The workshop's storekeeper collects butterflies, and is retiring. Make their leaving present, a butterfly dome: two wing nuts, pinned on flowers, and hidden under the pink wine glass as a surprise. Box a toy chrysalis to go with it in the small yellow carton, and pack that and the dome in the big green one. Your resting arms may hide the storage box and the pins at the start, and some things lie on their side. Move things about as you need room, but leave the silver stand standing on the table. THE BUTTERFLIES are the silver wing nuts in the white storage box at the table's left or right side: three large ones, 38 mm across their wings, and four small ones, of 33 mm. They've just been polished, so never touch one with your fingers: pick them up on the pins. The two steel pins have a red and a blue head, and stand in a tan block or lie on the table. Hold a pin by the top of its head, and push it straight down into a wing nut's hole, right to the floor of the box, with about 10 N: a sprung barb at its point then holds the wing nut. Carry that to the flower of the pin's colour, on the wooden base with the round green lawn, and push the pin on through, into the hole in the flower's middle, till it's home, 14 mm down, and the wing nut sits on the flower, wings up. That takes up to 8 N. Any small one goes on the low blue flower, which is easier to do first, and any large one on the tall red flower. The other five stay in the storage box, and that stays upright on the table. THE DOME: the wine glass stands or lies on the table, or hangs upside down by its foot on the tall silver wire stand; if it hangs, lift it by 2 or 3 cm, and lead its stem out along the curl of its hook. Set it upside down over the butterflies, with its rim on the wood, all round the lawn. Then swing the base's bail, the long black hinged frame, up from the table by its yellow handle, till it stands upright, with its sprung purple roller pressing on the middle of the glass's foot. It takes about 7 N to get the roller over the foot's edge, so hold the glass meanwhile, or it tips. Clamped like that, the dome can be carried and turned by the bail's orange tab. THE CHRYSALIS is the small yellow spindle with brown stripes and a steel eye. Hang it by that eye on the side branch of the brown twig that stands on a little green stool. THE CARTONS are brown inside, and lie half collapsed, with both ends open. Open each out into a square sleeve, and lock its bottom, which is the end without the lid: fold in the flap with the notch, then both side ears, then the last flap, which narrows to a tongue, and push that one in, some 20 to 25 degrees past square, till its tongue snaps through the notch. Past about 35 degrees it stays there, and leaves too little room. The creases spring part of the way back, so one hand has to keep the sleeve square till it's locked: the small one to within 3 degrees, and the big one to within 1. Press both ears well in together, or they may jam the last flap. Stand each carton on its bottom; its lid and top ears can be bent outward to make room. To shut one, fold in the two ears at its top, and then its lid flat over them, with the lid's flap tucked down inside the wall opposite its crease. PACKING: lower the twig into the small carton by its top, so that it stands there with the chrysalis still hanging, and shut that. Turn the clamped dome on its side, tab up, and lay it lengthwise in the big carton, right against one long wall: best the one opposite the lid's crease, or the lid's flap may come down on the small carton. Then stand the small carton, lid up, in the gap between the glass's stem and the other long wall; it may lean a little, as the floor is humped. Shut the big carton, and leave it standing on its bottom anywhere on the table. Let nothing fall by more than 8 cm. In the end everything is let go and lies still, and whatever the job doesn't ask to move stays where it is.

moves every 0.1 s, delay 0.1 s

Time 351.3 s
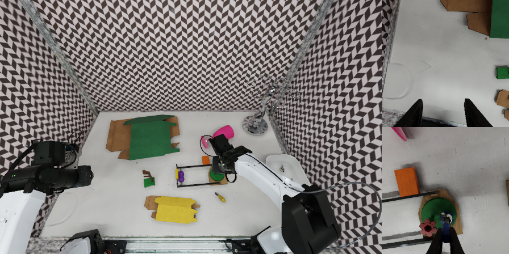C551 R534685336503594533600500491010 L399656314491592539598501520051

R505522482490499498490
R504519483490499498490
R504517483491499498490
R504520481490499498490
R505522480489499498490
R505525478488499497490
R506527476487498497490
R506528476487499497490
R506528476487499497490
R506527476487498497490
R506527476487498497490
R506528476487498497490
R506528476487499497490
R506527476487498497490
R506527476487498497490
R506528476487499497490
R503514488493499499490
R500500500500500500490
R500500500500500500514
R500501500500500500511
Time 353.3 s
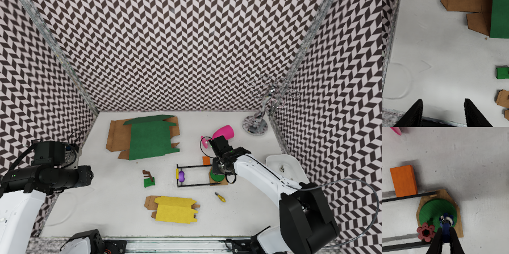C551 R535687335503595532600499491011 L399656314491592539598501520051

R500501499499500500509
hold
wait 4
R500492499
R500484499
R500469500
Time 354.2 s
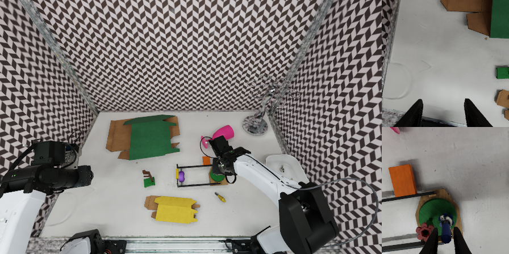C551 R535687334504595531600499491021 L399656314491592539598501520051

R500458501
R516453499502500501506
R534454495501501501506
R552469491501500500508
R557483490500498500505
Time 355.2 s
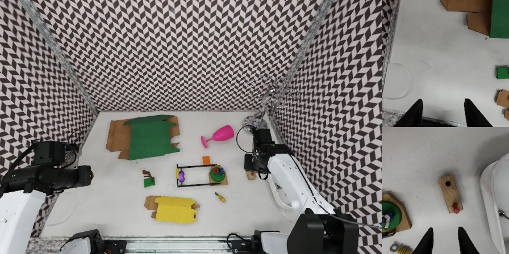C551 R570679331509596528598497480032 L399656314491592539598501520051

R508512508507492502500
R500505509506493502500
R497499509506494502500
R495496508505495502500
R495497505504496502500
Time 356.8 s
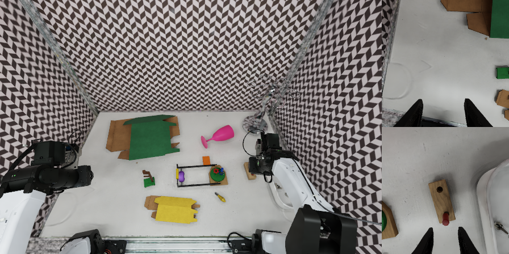C551 R572683333505595532599499486032 L399656314491592539598501520051

R498498501
R499498501
R499498500
R499498500
hold
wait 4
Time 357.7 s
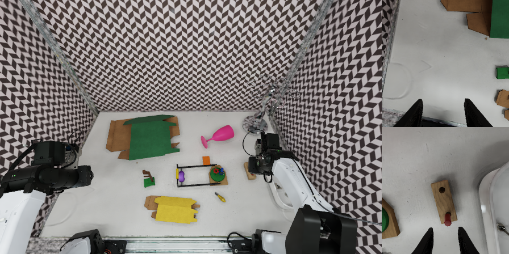C551 R571683333504594533599500487032 L399656314491592539598501520051

hold
hold
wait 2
R501508499
R502514498
R502518497
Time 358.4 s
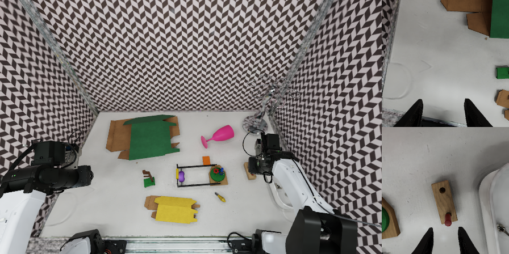C551 R571684333504594533599500488032 L399656314491592539598501520051

R502514499
R503510502
R502509504
R502509504
R502511503
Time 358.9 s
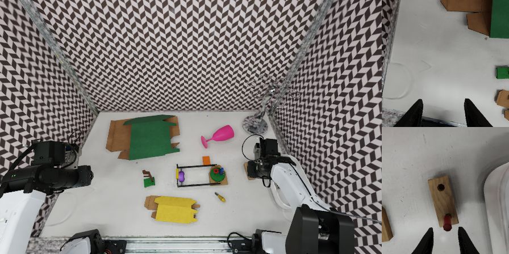C551 R571688332504594534599500488032 L399656314491592539598501520051

R502512502
R501513501
R501510501
R501507501
R501505501
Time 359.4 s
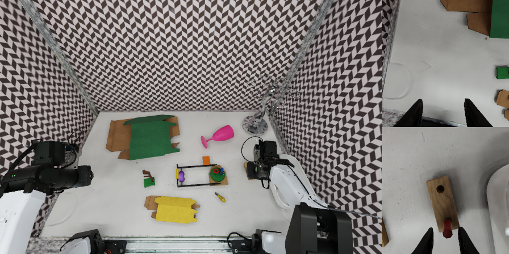C551 R572691332504594535599500488032 L399656314491592539598501520051

R501505501
R501506500
R501505500
R501503500
R501503500
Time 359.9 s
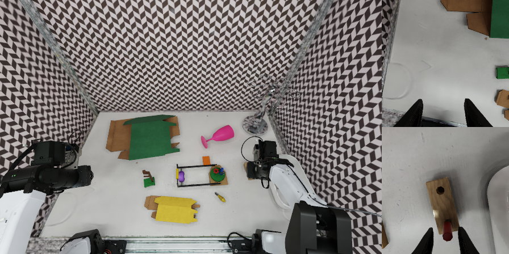C551 R572691332504594534599500488032 L399656314491592539598501520051

R501503499
R501503499
R501503499
R501503499
R501503499
R501503499
R501503500
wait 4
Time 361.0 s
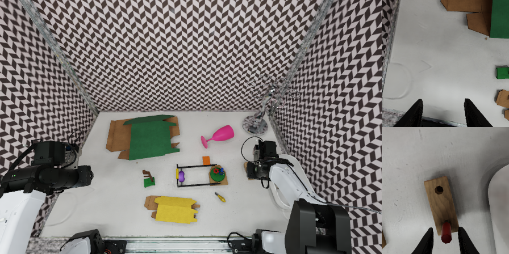C551 R572692332504594533599500487032 L399656314491592539598501520051

R500499500501501500467
R500499500501501500467
R500499500500501500486
R500499500500501500490
R500499500500501500490
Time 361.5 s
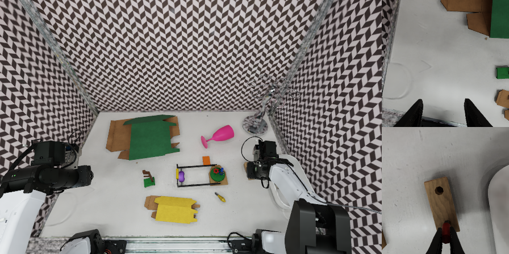C551 R572692332504594533599500487011 L399656314491592539598501520051

R500499500500501500490
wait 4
R500490500
R500481500
R500464500
R501448501
R503438500
R506436496501502499490
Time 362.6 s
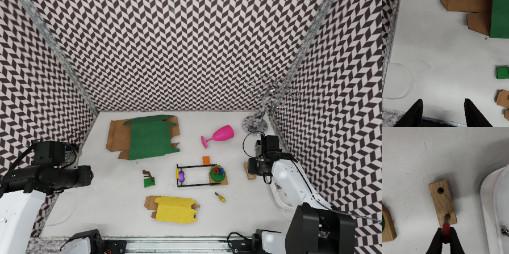C551 R572682334504594534599500487011 L399656314491592539598501520051

R519444494498504499490
R531451494496506500490
R546468497496508500490
R552485501495506501490
R553508502494504501490
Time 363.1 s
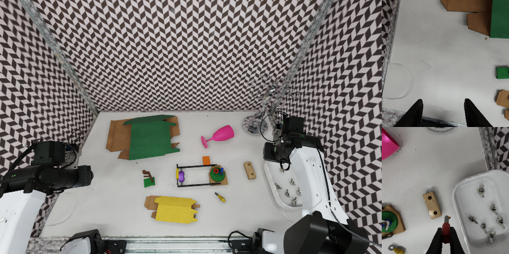C551 R587661337510593536596500474011 L399656314491592539598501520051

R552519507496502501490
R546529510499501500490
R543534515502501499490
R534536517504501499490
R527539514503501499490
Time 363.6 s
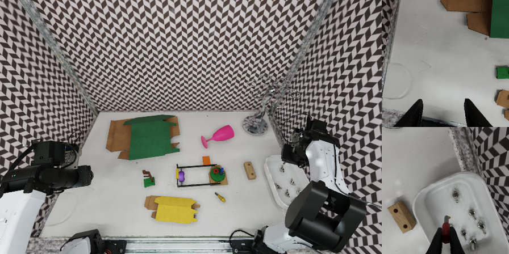C551 R607673338511595529593500464011 L399656314491592539598501520051

R517532512503500499490
R512523511504499498490
R508511509504498498490
R505504507504498499490
R503502505503498499490
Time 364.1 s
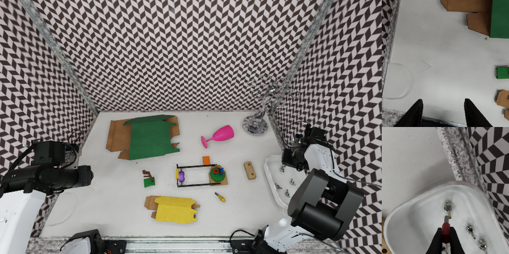C551 R611682340512595530593500463011 L399656314491592539598501520051

R501502503
R500503502
R499502501
R499502501
R499503500
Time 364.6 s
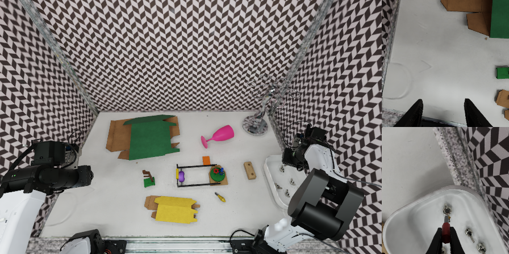C551 R612682341513594531593499463011 L399656314491592539598501520051

R499502500
R499502500
R499502501
R499502500
R499502500
R499502500
R499502500
R499502500
R499502501
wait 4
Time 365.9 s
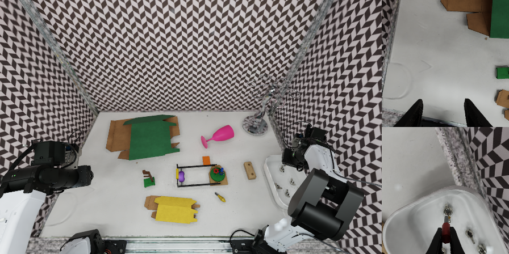C551 R612682341513594532593500464011 L399656314491592539598501520051

hold
R501505499
R502507498
R503509497
R503507498
R502507500
R502507501
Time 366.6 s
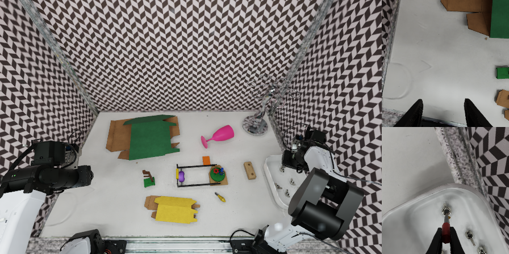C551 R612685340512594532593500464011 L399656314491592539598501520051

R501508501
R501505501
R501502501
R502500502
hold
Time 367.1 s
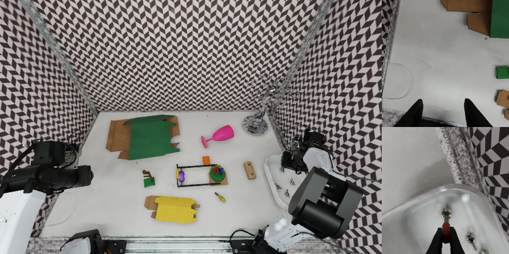C551 R612687340512594532593500464011 L399656314491592539598501520051

R501503501
R501506501
R501509500
R500511500
R501511501
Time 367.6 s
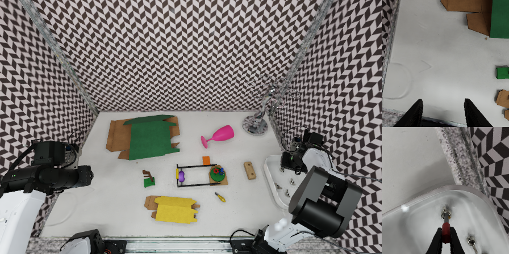C551 R612689340512594532593500464011 L399656314491592539598501520051

R501510502
R499510499498500501490
R497513494496501502490
R495516489494501503490
R493519487492501504490
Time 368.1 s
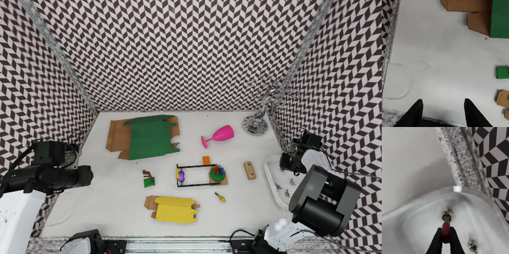C551 R613692340512594532593500464011 L399656314491592539598501520051

R492519486492501504490
R493517486492501504490
R492519484491501505490
R491521483490501505490
R490523481489501506490
R489525479488501506490
R489525480489501506490
R490524481489501506490
R490524481489501506490
R490524481489501506490
R490524481489501506490
R490524481489501506490
R490524481489501506490
R490524481489501506490
R491518483490501505490
R492511485492501504490
R494498489494500503490
R496485494497500502490
R498471497499500500490
R501459502502500498490
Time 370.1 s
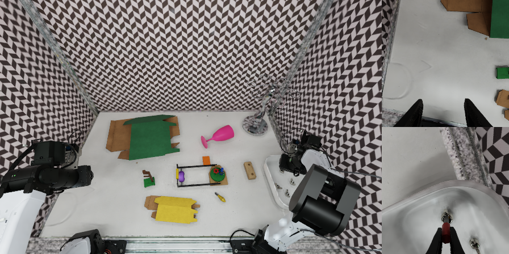C551 R611692338510595528593501464011 L399656314491592539598501520051

R503446505504500497490
R502438503504500497490
R500441500
R498448496
R496461493
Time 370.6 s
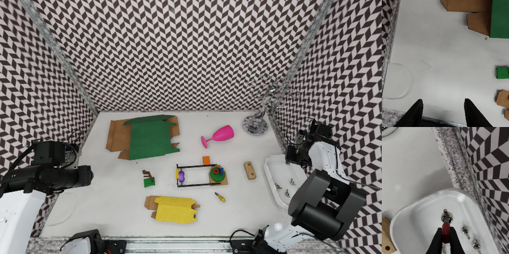C551 R613676342513594532594500465011 L399656314491592539598501520051

R495469492
R496478492
R497482494
R498484496
R499484498
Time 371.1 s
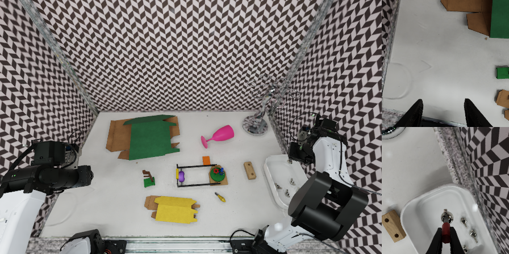C551 R612671340510595529594501465011 L399656314491592539598501520051

R500483499503501498490
R501483500503501498490
R501483500503501498490
R500483500503501498490
R501483500503501498490
R501483500503501498490
R501483500503501498490
R501483500503501498490
R501483500503501498490
R501484500503501498490
R500489500
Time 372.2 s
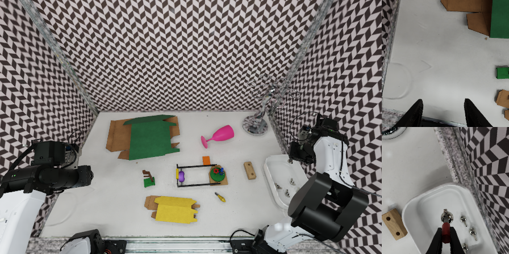C551 R612668340512594531593500465011 L399656314491592539598501520051

R500495499
hold
hold
hold
hold
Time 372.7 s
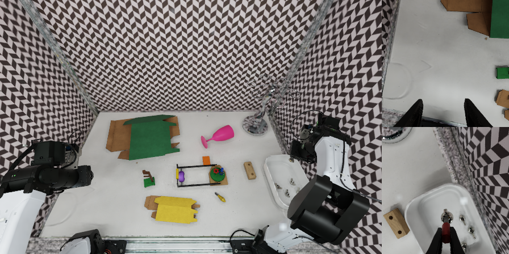C551 R612666340512594532593500465011 L399656314491592539598501520051

R495491500500498500490
R489481501500495500490
R476463500500492500490
R465451498500489500490
R449450495499486500490
R440456490497485501490
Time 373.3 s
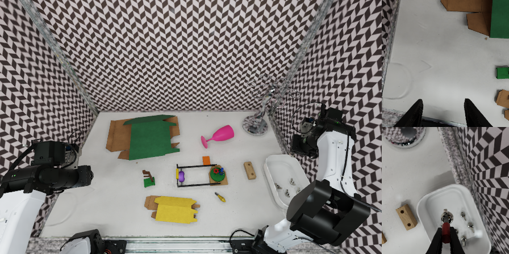C551 R605651341512593536596499472011 L399656314491592539598501520051

R433471486495486502490
R432482485494487502490
R432492485494489502490
R433496486495491501490
R435503488497492500490
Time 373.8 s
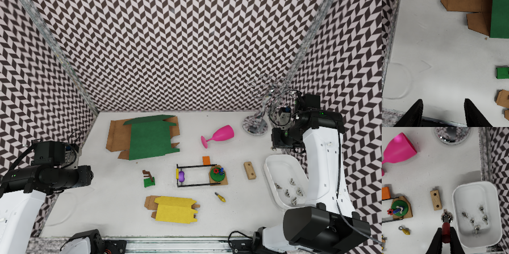C551 R576640339502593536600500494011 L399656314491592539598501520051

R436510489497493500490
R438521490497494499490
R441527494497495499490
R444534498499495498490
R446538502501495498490
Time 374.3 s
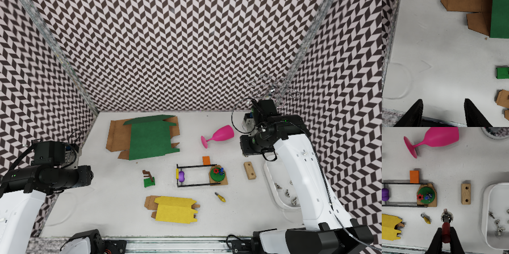C551 R548646333494595532599502512011 L399656314491592539598501520051

R451544504502495499490
R454548506503495499490
R465548508504495500490
R472548510505495500490
R481539511505497500490
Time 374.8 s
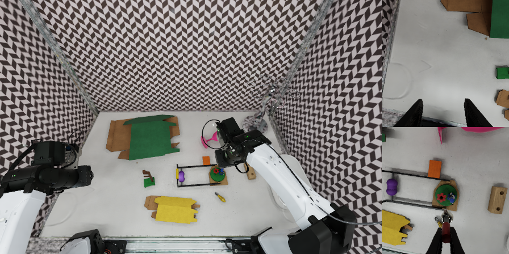C551 R531664331491595529597502523011 L399656314491592539598501520051

R485531511505497499490
R490519511504499499490
R494514509503500498490
R498512506
R499512503
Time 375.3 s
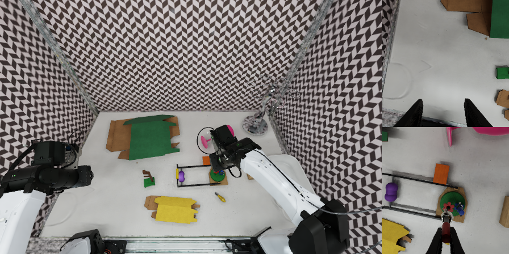C551 R527669333489594534597502526011 L399656314491592539598501520051

R500513502499500497490
R500513501498500497490
R500513500498500497490
R500513500498500497490
R500513500499500497490
R500513500498500497490
R500513500498500497490
R500512500498500497490
R500512500498500497490
R500512500498500497490
R500512500498500497490
R500512500498500497490
R500511500
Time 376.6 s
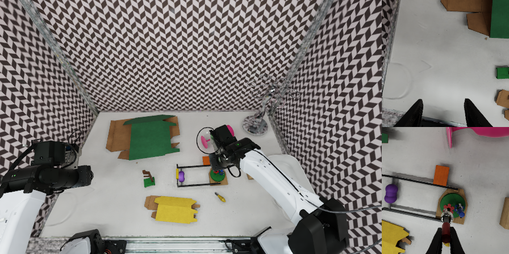C551 R527670334490594533597502526011 L399656314491592539598501520051

R501508500
R501503501
hold
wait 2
R502505501
R503509502
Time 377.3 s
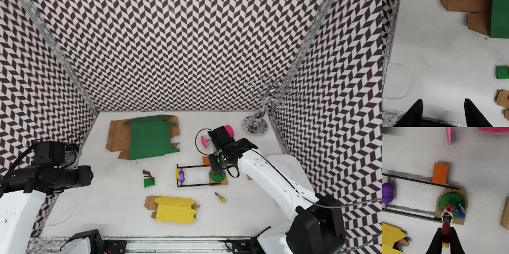C551 R527672334491594532597501526011 L399656314491592539598501520051

R504511501501501499490
R504509502
R503508503
R502507503
R502508503
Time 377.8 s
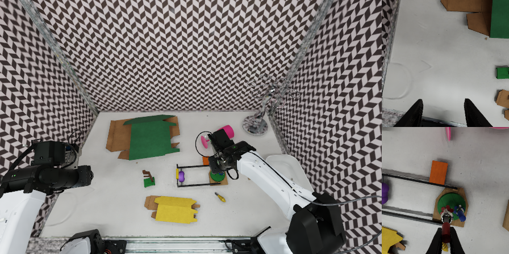C551 R528676333492594532597500526011 L399656314491592539598501520051

R502507502
R501504502
R501502502
R502501502
R502502501
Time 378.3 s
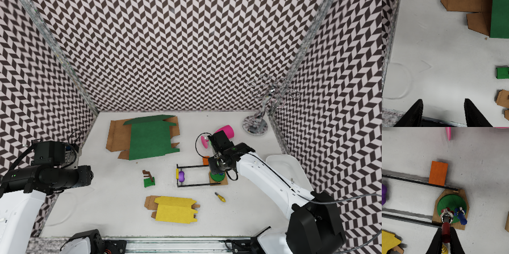C551 R527677334491594533597500526011 L399656314491592539598501520051

R502502500
R502502500
R503502500
R503502500
R502502500
R502501500
R502501500
R502501501
R503501501
R502501500
R502501500
R502501500
R502501501
R502501500
R502501500
R502501501
R503501501
R502501501
R502501500
R502501500
R502501500
R503501500
R504501500
R504500500
R504500501
R502500501
R501500500
hold
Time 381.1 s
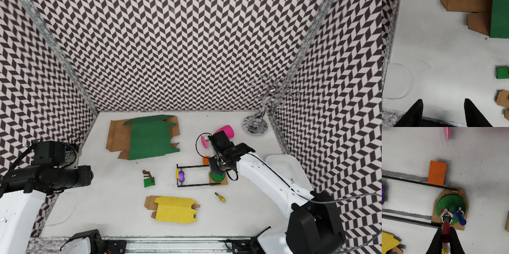C551 R528677334492594533597500525011 L399656314491592539598501520051

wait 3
R501502500
R500504500
R501509498498500499490
R502513495496500499490
R504517492495500498490
R504519489493500498490
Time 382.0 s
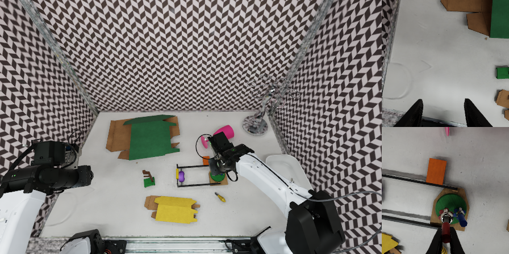C551 R528680334492594532597500525011 L399656314491592539598501520051

R505518489493500497490
R507519486491500496490
R507520484491500496490
R508520483490500496490
R507517483491499497490
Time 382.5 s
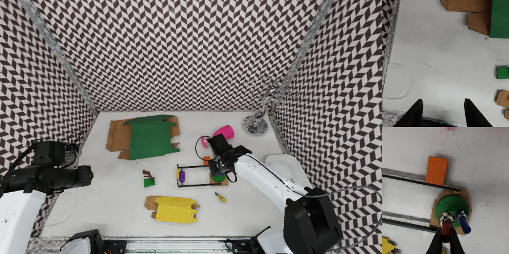C551 R528682333493595531597499525011 L399656314491592539598501520051

R508520482490499496490
R508522480489499496490
R509525479488499496490
R510527477487499495490
R510528477487499495490
R510528477487499495490
R510528477487499495490
R510528477487499495490
R510528477487499495490
R510528477486499495490
R510528477486499495490
R509528477486499495490
R509528478487499495490
R504514489493499498490
R499500500500500501490
R499501498499500500514
R499501498499500500511
R499501498499500500509
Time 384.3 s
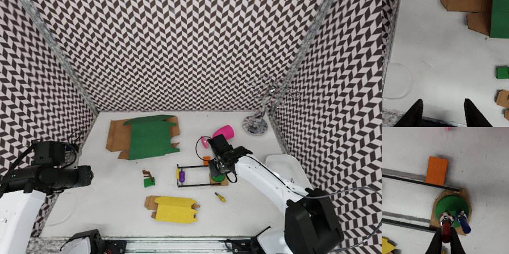C551 R528682333492595532597499525021 L399656314491592539598501520051

R500502499
R500502499
R501501499
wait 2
R500494498
R500486498
R500471499
R499457501
R496451516503496502505
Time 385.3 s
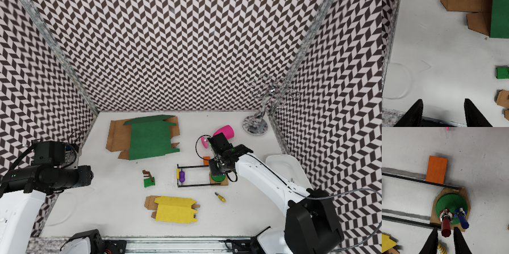C551 R528677334492595531597499525021 L399656314491592539598501520051

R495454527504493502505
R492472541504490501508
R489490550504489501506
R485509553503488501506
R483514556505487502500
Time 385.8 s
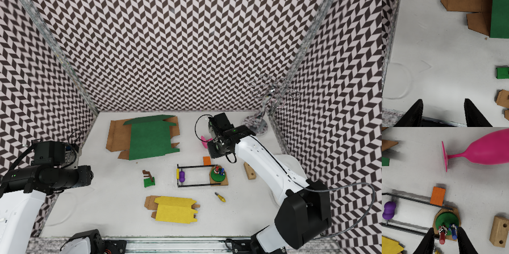C551 R526668350490593536595498531032 L399656314491592539598501520051

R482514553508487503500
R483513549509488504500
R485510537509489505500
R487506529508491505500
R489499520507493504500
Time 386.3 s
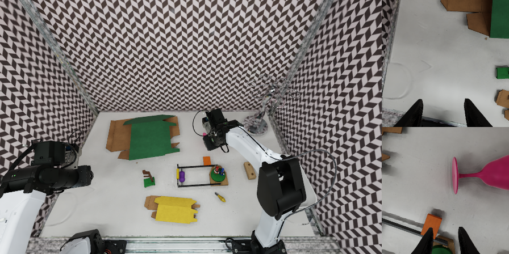C551 R522677365485591539591497541033 L399656314491592539598501520051

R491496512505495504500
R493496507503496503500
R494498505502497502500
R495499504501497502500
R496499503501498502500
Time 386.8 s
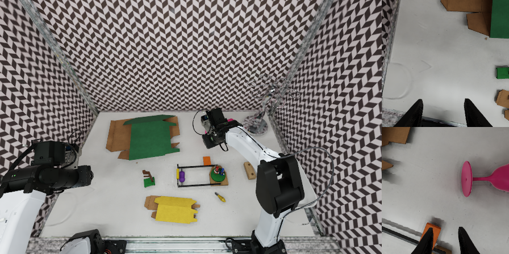C551 R521677367483589542590497543033 L399656314491592539598501520051

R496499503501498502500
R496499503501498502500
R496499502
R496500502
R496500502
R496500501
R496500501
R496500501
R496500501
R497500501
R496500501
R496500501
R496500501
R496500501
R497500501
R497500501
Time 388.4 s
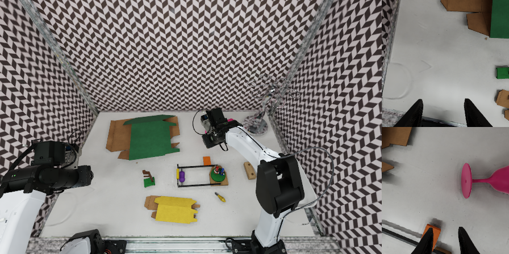C551 R521676368482589543590497544033 L399656314491592539598501520051

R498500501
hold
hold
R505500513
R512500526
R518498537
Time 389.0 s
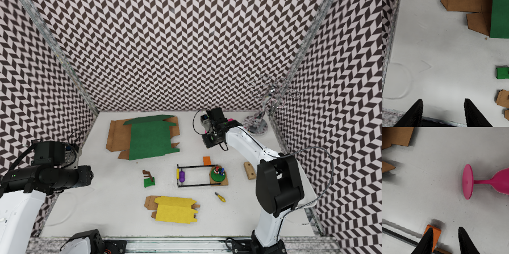C551 R522677371481589543590498544033 L399656314491592539598501520051

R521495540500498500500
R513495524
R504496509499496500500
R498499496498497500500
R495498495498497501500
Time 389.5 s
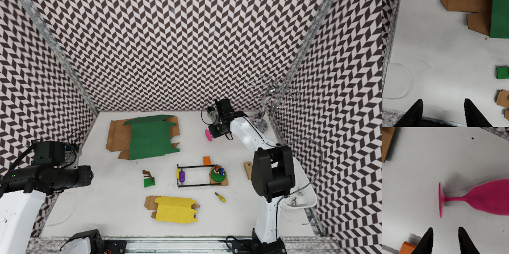C551 R529677382482588544590497543033 L399656314491592539598501520051

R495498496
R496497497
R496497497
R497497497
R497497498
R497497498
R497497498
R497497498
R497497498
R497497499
